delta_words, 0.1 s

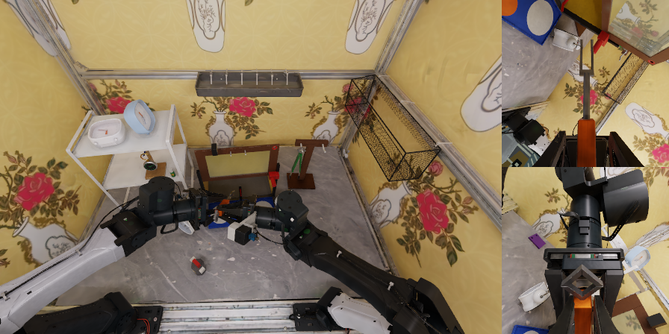R -74 514 276, -99 2 15, 7 -81 59, 16. L -82 542 316, 85 36 39, 8 -81 58, 43. Camera 801, 1 76 65, 100 -1 0

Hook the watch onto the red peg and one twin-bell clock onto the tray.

R right 0 tipaway 0 close 16 L tipaway 0 close 43
